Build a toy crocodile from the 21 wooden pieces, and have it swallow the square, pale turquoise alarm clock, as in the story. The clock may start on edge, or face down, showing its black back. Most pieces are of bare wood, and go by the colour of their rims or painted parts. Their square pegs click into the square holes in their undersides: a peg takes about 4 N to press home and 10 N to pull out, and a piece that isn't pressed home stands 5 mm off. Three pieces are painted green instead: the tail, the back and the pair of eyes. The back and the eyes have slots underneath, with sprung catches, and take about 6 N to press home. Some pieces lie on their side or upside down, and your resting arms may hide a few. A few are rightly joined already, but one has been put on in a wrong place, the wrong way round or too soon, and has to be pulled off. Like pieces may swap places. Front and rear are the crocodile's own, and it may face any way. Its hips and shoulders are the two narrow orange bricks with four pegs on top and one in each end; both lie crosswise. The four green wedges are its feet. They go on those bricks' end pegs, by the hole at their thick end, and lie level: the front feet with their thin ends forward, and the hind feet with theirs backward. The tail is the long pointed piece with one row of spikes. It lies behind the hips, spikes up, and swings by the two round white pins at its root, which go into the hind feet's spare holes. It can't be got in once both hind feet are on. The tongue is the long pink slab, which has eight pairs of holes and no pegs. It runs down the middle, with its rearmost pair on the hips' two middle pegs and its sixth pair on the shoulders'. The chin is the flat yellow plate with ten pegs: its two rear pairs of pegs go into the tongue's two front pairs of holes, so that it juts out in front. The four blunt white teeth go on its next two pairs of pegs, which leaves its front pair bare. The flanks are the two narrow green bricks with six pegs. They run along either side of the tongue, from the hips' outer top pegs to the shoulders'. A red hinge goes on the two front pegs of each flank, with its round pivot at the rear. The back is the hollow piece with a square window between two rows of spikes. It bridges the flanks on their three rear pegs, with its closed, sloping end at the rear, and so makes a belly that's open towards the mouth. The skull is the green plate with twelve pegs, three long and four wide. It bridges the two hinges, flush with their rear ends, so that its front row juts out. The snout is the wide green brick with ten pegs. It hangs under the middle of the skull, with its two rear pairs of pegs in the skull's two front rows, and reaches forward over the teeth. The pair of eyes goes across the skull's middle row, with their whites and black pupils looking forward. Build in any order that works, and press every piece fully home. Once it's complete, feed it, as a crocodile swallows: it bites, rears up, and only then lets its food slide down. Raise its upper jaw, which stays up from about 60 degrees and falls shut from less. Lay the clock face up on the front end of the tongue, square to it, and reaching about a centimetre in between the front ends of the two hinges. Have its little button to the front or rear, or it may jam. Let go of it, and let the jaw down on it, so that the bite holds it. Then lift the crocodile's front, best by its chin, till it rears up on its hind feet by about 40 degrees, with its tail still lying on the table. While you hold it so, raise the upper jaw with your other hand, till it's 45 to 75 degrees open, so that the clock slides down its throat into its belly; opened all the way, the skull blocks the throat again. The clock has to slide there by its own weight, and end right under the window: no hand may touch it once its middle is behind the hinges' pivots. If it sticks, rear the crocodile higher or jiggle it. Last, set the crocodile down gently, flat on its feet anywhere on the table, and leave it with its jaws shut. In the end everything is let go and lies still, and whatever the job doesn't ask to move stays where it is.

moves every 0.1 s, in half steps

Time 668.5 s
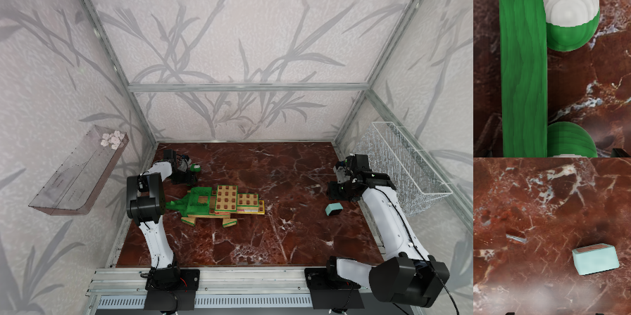C550 R597673350503593537600500492050 L437716391530591530595474483074

L502500500498500500460
L502500499498500500460
L500500498498500500460
L500500498498500500460
L500500498498500500460
